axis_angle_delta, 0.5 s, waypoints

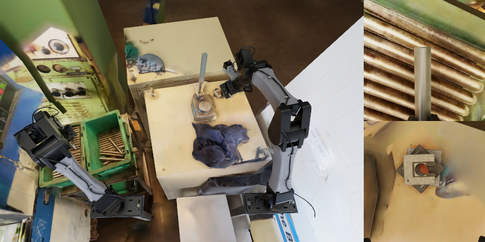R 489 -193 109, 31 16 -94, 43 -90 -1, 91. L 328 610 -53, 24 16 -96, 62 -79 2, 13. Camera -89 45 908, 46 0 -89, -2 -100 -1

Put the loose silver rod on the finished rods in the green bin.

right gripper: 9.2
left position: -0.7 0.8 -0.3; rotation: 0.60 -0.01 0.80 3.4; gripper: 0.0
